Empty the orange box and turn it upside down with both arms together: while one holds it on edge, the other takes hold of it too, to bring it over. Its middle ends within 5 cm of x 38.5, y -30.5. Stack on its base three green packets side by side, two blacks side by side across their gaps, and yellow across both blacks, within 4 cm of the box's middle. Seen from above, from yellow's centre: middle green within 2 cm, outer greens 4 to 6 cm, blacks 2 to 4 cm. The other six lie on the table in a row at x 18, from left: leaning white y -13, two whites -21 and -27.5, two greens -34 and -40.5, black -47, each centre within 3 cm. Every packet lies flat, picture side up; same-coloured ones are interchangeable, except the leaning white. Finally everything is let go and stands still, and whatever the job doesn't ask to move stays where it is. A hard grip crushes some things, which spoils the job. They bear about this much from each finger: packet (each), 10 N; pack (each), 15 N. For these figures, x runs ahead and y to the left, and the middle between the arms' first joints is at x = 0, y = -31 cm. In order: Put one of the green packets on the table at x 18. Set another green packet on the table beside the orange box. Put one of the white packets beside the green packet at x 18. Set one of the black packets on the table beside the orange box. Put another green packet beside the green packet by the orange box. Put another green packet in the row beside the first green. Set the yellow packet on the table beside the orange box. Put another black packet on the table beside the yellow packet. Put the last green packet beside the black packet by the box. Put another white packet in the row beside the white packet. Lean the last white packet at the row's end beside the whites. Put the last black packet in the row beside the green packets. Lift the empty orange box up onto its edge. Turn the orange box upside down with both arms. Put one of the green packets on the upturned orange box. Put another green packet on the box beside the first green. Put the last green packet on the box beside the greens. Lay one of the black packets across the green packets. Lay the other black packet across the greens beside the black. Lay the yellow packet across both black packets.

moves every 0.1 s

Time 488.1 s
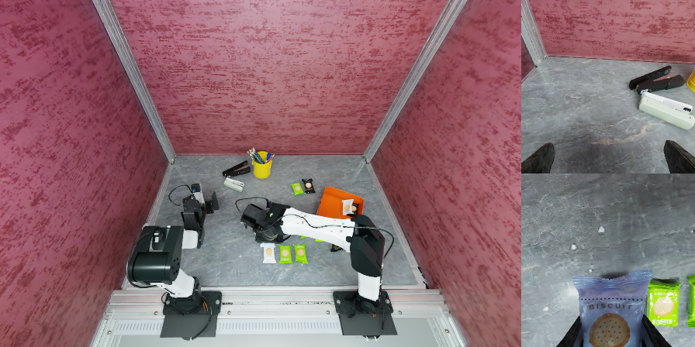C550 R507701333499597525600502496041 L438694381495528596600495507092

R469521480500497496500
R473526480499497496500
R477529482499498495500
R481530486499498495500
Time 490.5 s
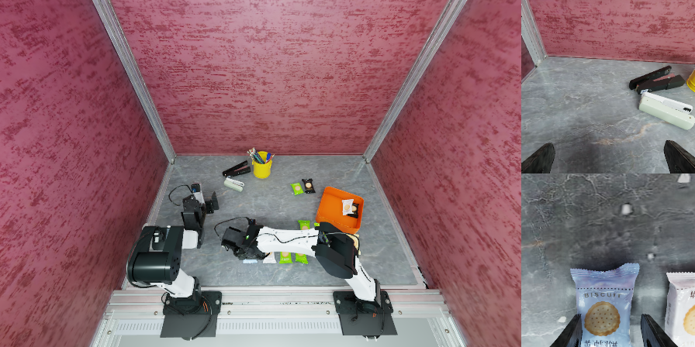C550 R492719325499597526600501501048 L438694381495528596600495507092

R506506498499500497500
R506506498499500497500
R505506498499500497500
R504506498
R504505499
R504505499
R504506498
R504493498
R504480498
R512462504498502495500
R519445509498504493500
R526447516499505495500
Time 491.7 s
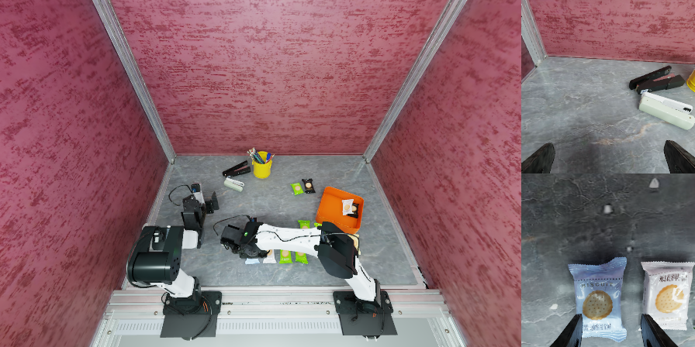C550 R496712325506597524600494500048 L438694381495528596600495507092

R535456521499505495500
R544465522499504495500
R543464522501503497500
R541462521502501499500
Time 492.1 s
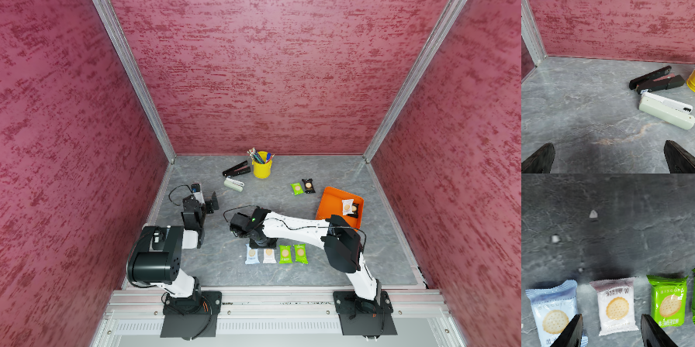C550 R509708331517596520598484493048 L438694381495528596600495507092

R537462521502500500500
R537464522502500499500
R538466523502500499500
R538468522502500499500
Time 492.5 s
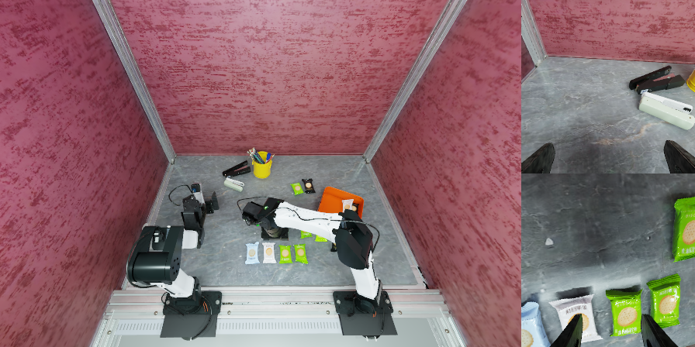C550 R519705337522596518597479491048 L438694381495528596600495507092

R539467522503500499500
R539466522503500499500
R538467522503499498500
R539468522503499498500
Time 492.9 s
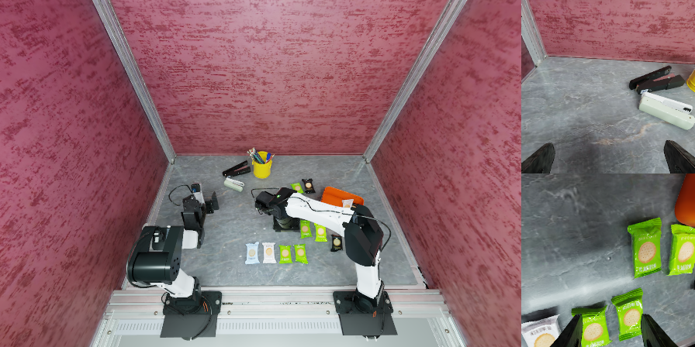C550 R533701344529594516596473487048 L438694381495528596600495507092

R540469521503499498500
R541469520503499498500
R541470521503500498500
R541471521503500497500
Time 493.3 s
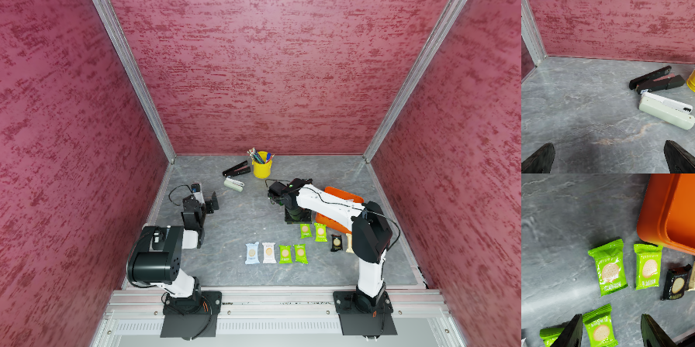C550 R544698350533593514594469485048 L438694381495528596600495507092

R541474521503499497500
R542476520503499497500
R542476521503499497500
R541476521504499497500
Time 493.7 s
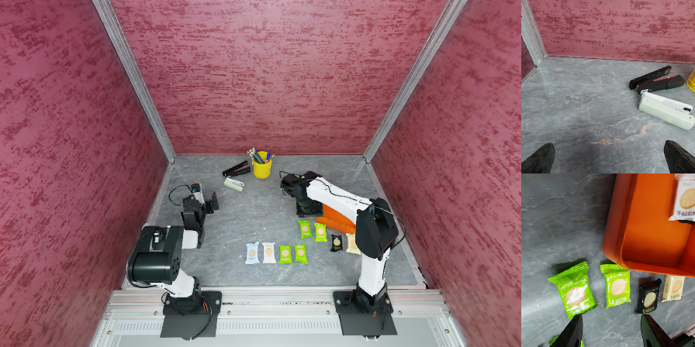C550 R559697357540591511591462483048 L438694381495528596600495507092

R541477522504499497500
R541478522504499497500
R540479523505499497500
R540480524505499497500
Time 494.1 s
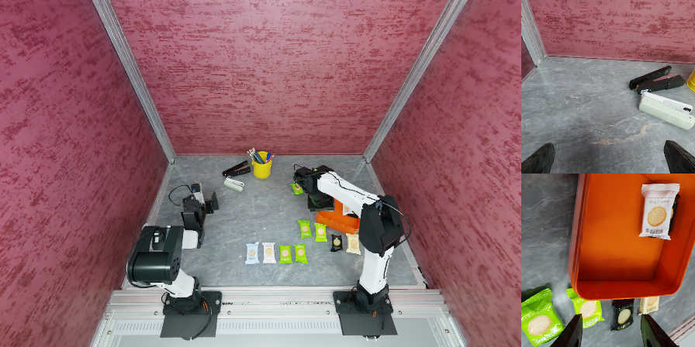C550 R572696362545589508588457481048 L438694381495528596600495507092

R540481525505499496500
R539482525505499496500
R539486527505499495500
R538491529505499495500
